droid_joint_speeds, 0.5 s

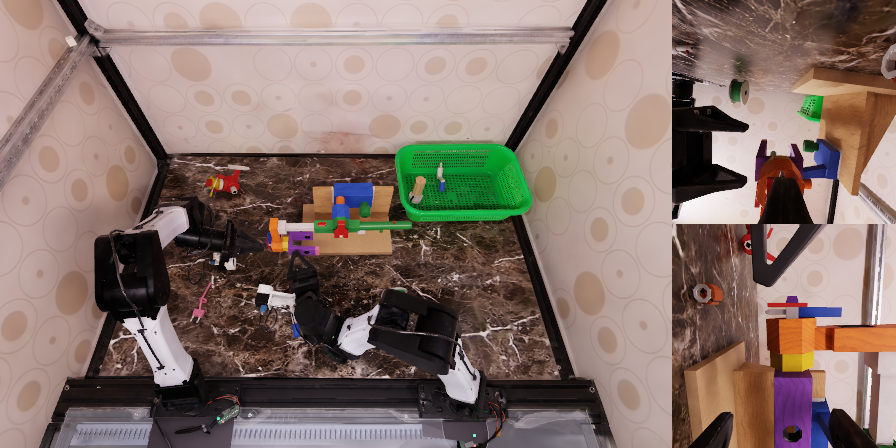R joints 75 119 49 65 52 -84, 291 80 121, 96 28 -6, 7 -2 100, 61. L joints 6 114 74 -61 67 -85, 345 187 107, 3 -92 -39, 99 8 -10, 0. Camera -89 -15 912, 53 0 -85, 0 -100 0

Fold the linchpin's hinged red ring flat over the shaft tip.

[0.00, 0.00, 0.00, 0.00, 0.00, 0.00, 0.32, 0.00, 0.00, 0.00, 0.00, 0.00, 0.00, 1.00]
